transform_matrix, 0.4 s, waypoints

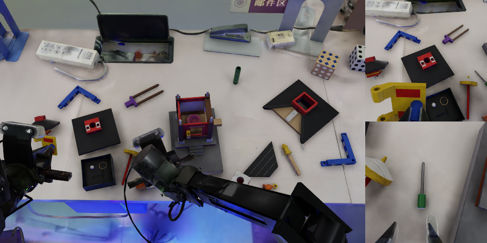R 328 75 49, 58 26 -77, 42 -91 1, 25. L 287 285 225, 81 -14 -57, -16 -99 1, 10. Camera 0 -2 862, 48 1 -88, -1 -100 -1
right matrix: 0.699 0.423 0.577 0.328 0.331 -0.906 0.262 0.075 0.634 0.008 -0.773 0.049; gripper: 0.025
left matrix: 0.566 -0.164 0.808 0.287 -0.088 -0.986 -0.139 0.285 0.820 0.007 -0.572 0.225; gripper: 0.010

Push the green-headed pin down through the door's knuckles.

right matrix: 0.682 0.401 0.612 0.335 0.327 -0.915 0.234 0.074 0.654 0.040 -0.755 0.043; gripper: 0.024
left matrix: 0.569 -0.163 0.806 0.287 -0.087 -0.987 -0.138 0.284 0.818 0.008 -0.575 0.225; gripper: 0.000
